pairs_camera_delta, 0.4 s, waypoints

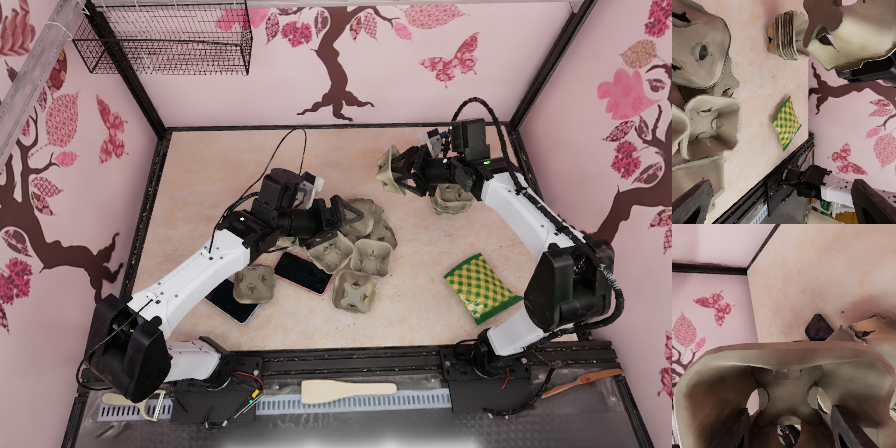R 135 -117 856, -79 -4 61, 51 52 69, 53. L 17 2 796, 82 4 57, 54 -39 -74, 92. Camera 917, 0 -49 -87

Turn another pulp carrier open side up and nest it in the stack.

R: position x=+58 y=+30 z=+28 rotation rx=-4.6 ry=+15.2 rz=-13.6 grip=+13 | L: position x=-6 y=+59 z=+0 rotation rx=+8.0 ry=-17.4 rz=+6.6 grip=+1
